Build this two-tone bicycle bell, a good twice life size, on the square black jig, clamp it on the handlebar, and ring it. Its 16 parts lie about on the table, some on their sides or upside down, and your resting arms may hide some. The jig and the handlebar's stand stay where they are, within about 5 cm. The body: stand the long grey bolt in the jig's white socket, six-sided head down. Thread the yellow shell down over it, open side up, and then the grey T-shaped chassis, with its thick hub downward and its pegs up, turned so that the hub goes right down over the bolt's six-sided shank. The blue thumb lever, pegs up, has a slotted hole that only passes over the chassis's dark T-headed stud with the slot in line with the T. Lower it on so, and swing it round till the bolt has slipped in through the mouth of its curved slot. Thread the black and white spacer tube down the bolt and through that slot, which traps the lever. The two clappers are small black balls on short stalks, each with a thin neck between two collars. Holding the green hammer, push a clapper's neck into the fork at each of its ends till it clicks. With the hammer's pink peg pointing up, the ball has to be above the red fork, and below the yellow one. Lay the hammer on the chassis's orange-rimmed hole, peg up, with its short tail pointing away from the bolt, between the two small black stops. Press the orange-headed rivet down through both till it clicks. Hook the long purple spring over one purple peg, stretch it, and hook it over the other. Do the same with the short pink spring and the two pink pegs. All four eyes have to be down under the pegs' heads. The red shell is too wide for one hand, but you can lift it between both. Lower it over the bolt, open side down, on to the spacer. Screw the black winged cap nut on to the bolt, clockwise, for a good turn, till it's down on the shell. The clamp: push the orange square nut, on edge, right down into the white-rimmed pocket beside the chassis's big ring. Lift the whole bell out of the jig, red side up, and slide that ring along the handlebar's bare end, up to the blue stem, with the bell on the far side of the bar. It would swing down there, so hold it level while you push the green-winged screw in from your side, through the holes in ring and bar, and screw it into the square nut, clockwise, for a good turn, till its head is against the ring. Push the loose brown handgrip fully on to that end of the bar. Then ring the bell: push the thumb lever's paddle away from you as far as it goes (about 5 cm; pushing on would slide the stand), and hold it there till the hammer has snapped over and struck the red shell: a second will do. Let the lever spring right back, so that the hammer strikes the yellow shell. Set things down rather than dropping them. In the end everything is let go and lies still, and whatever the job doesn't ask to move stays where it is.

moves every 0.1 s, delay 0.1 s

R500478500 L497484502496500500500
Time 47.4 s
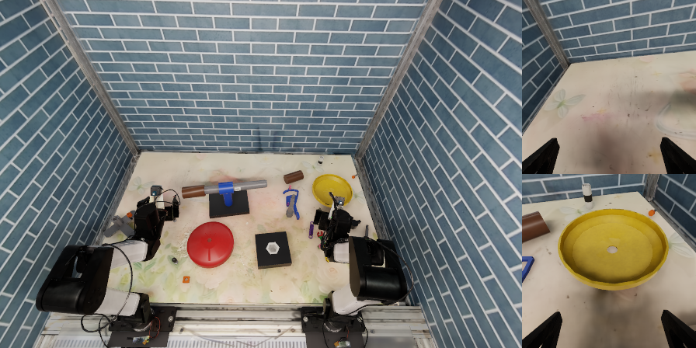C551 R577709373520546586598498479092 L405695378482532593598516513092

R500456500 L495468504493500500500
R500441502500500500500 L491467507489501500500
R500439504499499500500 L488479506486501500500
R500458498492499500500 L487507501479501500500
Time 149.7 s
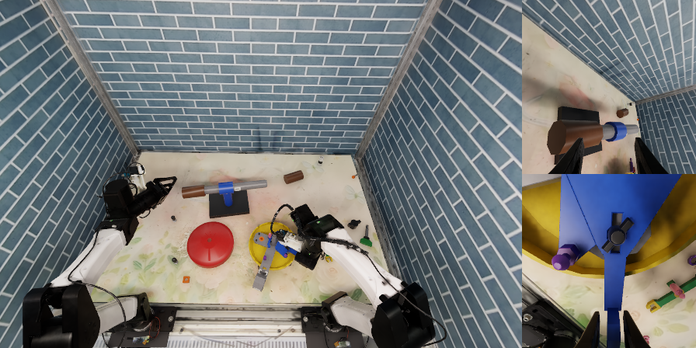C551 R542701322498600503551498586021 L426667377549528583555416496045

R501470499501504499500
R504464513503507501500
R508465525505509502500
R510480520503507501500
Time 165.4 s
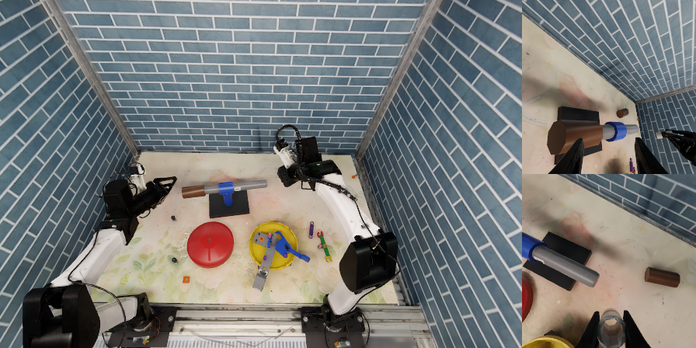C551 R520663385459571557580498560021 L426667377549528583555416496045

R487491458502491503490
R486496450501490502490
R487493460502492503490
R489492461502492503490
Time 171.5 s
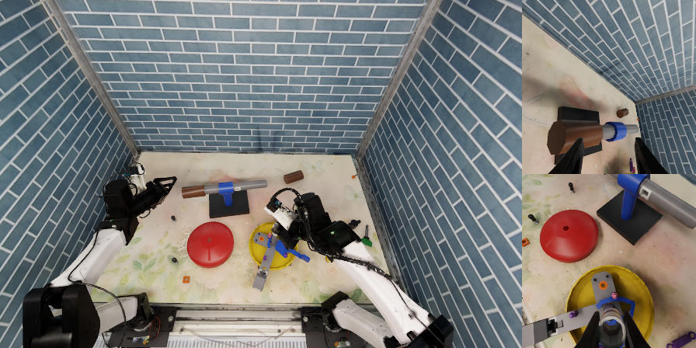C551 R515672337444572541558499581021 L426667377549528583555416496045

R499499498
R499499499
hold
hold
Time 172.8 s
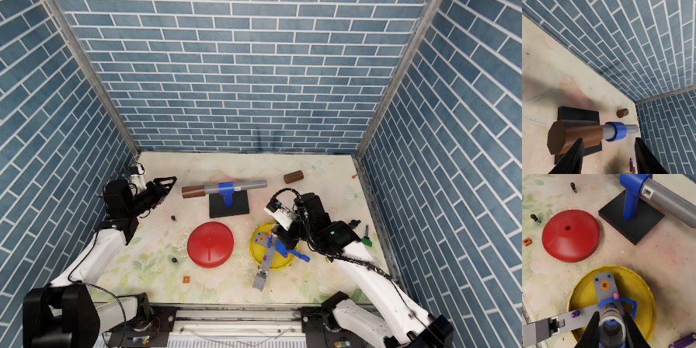C551 R515673337443572540557500582021 L426667377549528583555416496045

R500514501
R501513501
R501514501
R501514500
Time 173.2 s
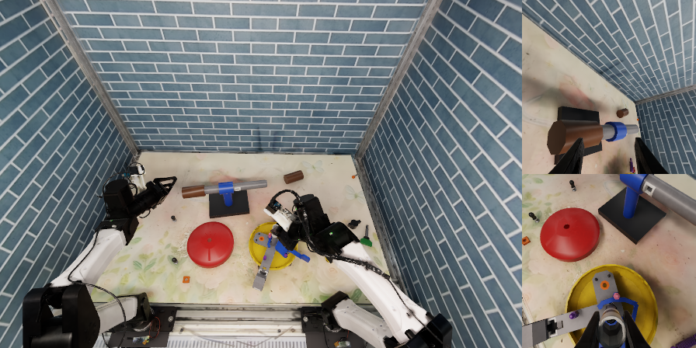C551 R515675337443572540557500582021 L426667377549528583555416496045

R501514500
R501513500
R501513500
R500511500
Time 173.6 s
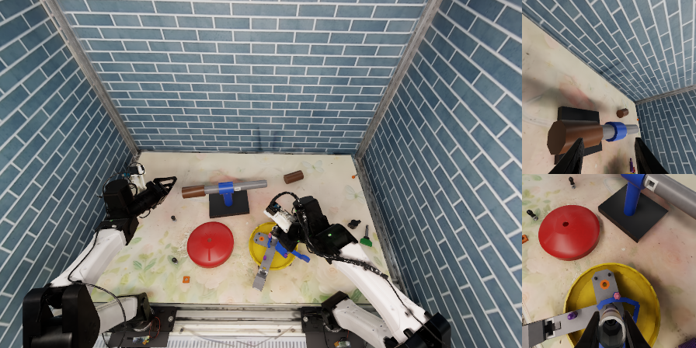C551 R515677337443572540557500582021 L426667377549528583555416496045

R501508501
R501507501
R501508500
R501508500
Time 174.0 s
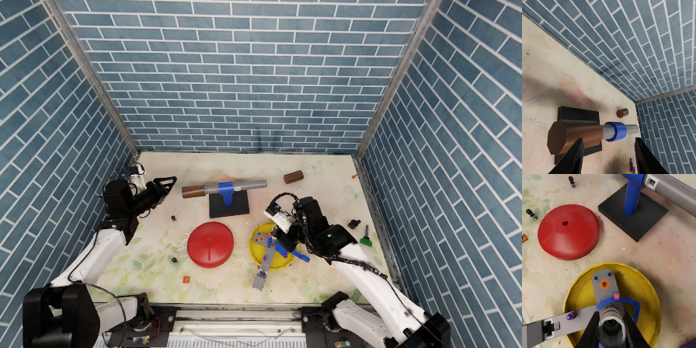C551 R515678337443572540557500582021 L426667377549528583555416496045

R501506500
R502503501
R502502501
R502502501
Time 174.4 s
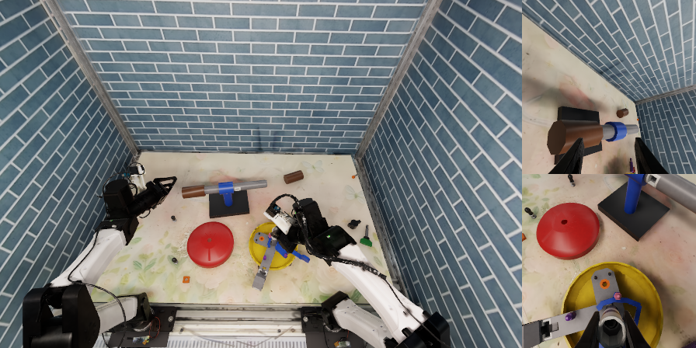C551 R515679337443572540557500582021 L426667377549528583555416496045

R501501501
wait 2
R501507500500500499509
R501513500
R501516500
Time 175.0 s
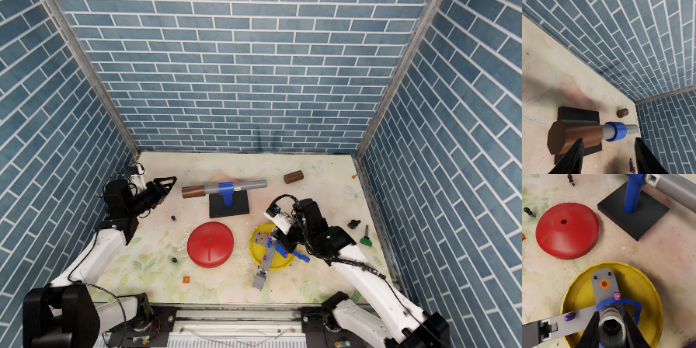C551 R515680337443572540557500582021 L426667377549528583555416496045

R500511500
R500509500
R500509500
R500510500
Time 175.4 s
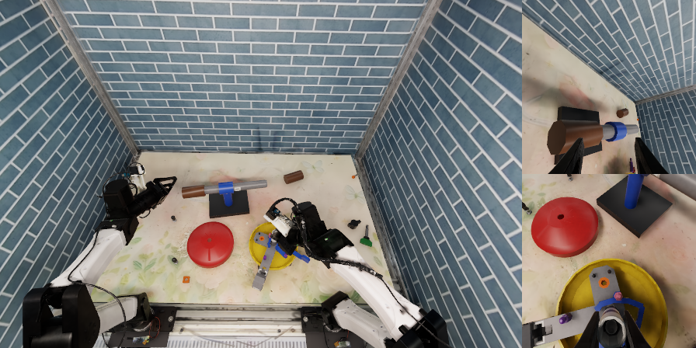C551 R515684337443572540557500582021 L426667377549528583555416496045

R501510500
R501510500
R501509500
R501507500
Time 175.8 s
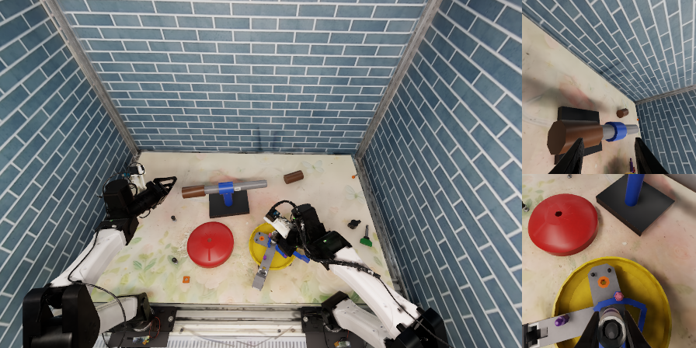C551 R515687337443572540557500582021 L426667377549528583555416496045

R500504500
R500503499
R501503500
R501503500
R501503500
R501503500
R501502500
R501502500
R500502499
R500502499
R501502499
hold
R501502500
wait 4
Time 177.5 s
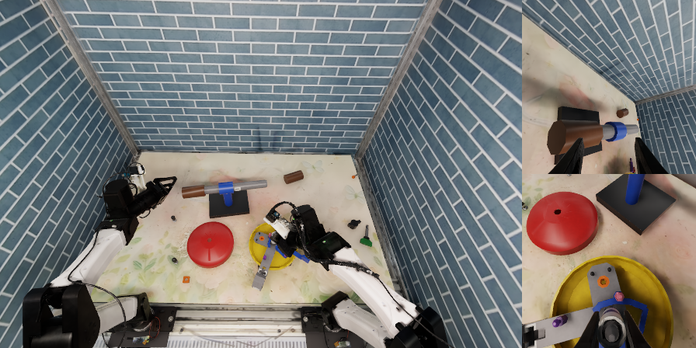C551 R515688337443572540557499582021 L426667377549528583555416496045

R500504499
R500507499
R500508500
R501509500
R500508500
R500507500
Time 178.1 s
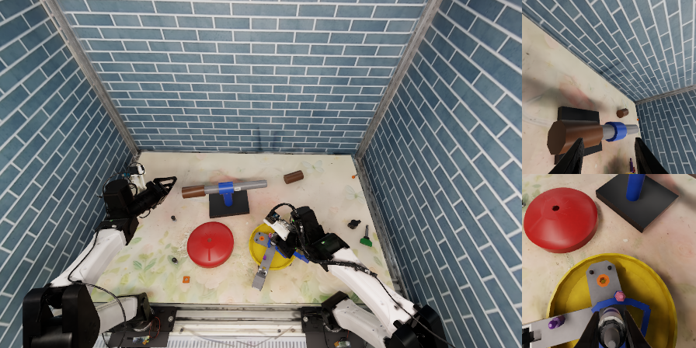C551 R515691337443572540557499582021 L426667377549528583555416496045

R500507500
R500508500
R500507500
R501506499
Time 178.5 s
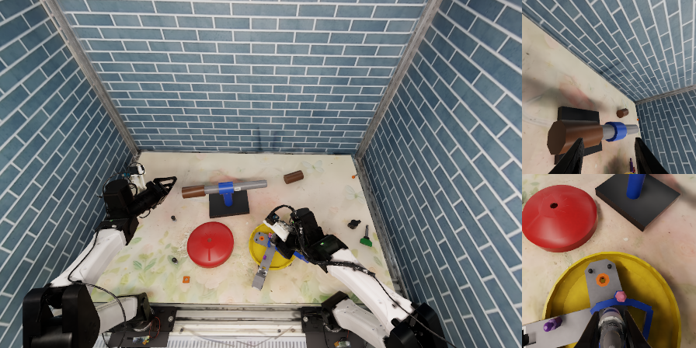C551 R515692337443571540557499582021 L426667377549528583555416496045

R500500500500500500500
hold
hold
hold
R500500500500500500514
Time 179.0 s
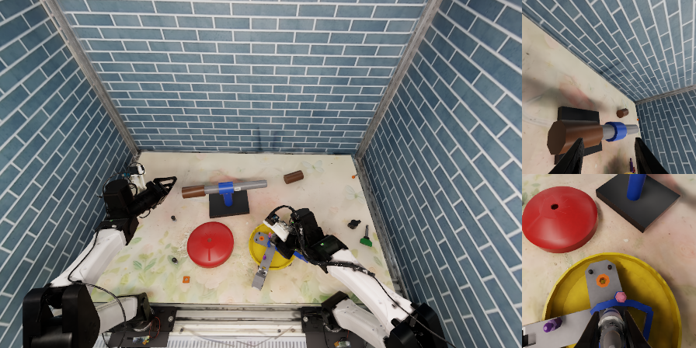C551 R515692337442571541557499582021 L426667377549528583555416496045

R500500500500500500513
R499500500500500501508
R498497499
R497497499
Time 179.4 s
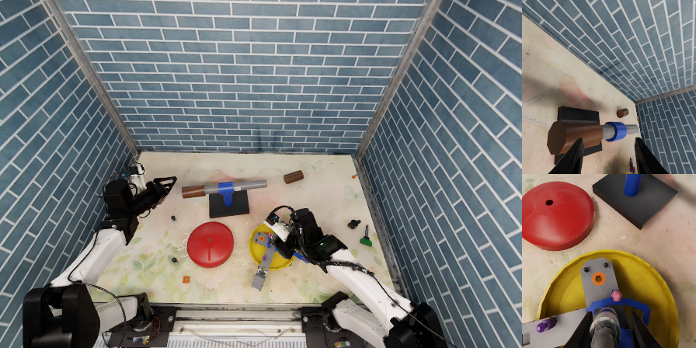C551 R515693337445572541557498582034 L426667377549528583555416496045

R497496499
R497496499
R497496499
R497496499
R498496500
R498497500
R499498500
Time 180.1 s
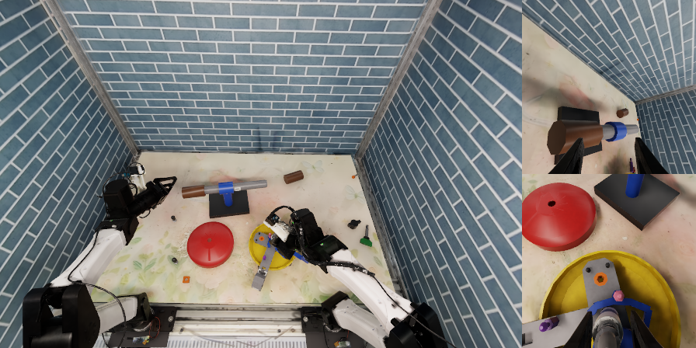C551 R515693337443572541557498582034 L426667377549528583555416496045

hold
hold
hold
hold
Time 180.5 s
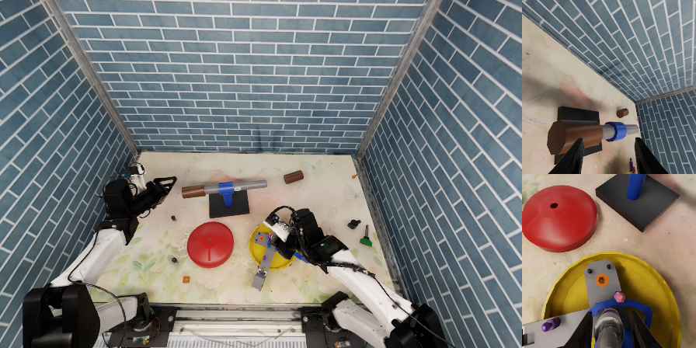C551 R515692337443571541557498582034 L426667377549528583555416496045

hold
R507490495
R514480490
R522471486498501498500
R526467486496502497500
R528477491491506494500
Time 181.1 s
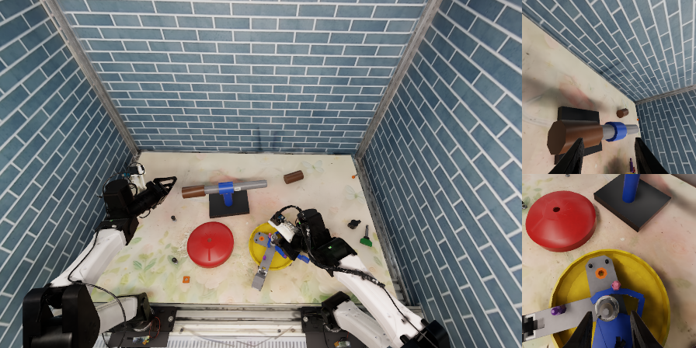C551 R519686335443570543559498581034 L426667377549528583555416496045

R531492493486509491500
R532506494482512488500
R534512496480513487500
R535515498481515487500
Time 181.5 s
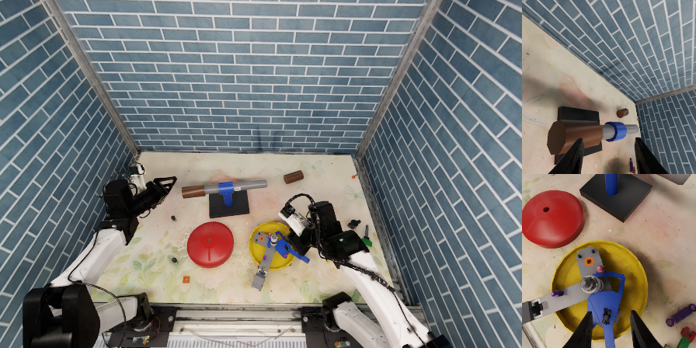C551 R527681336451577541567503574034 L426667377549528583555416496045

R537515500481517487500
R537517500482517487500
R537517500482517487500
R537519500482517487500
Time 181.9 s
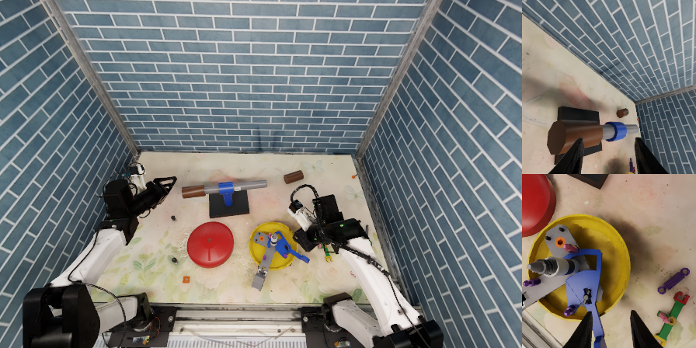C551 R537687337465588533579508561034 L426667377549528583555416496045

R537519500483517487500
R537520501483517487500
R537521501483517487500
R536523502483517487500
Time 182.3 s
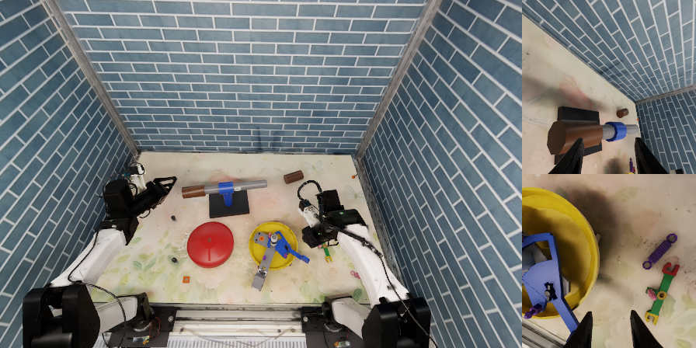C551 R547694338479595523589509544034 L426667377549528583555416496045

R533522501485515488500
R527517500488512490500
R522513500490509491500
R518511500492507492500
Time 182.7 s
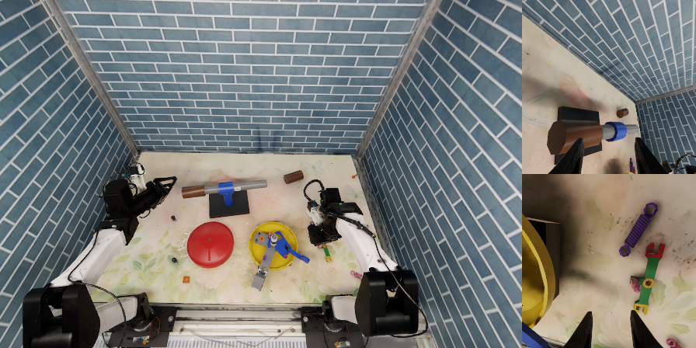C551 R555702339490599510596507528034 L426667377549528583555416496045

R516510500493506493500
R515508501494505494500
R514507500495504494500
R512507500495504494500
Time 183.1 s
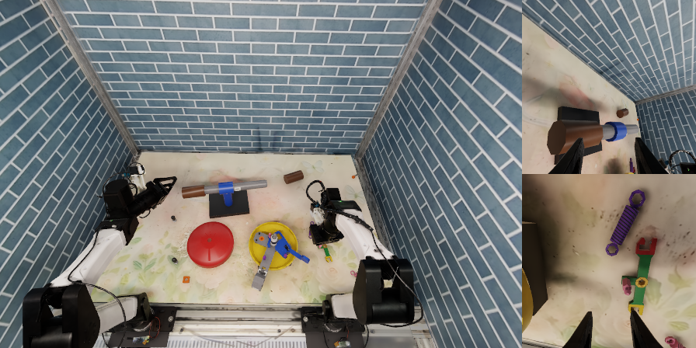C551 R558705340493600507597505523034 L426667377549528583555416496045

R511507499494503494500
R512508498494503495500
R512507498494503495500
R510504498496502496500
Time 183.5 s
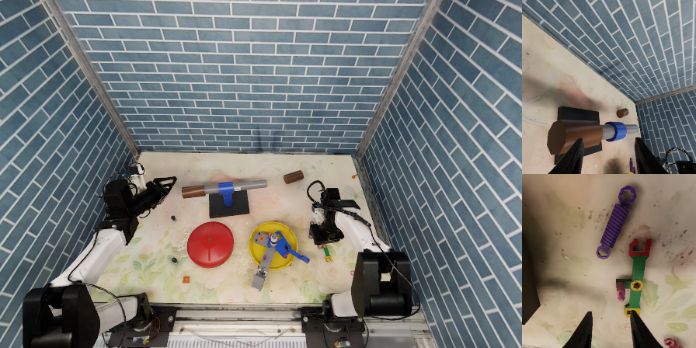C551 R560708341495600504598504520034 L426667377549528583555416496045

R507502497496501496500
R506501497496501496500
R506501496496500496500
R506501496496500496500
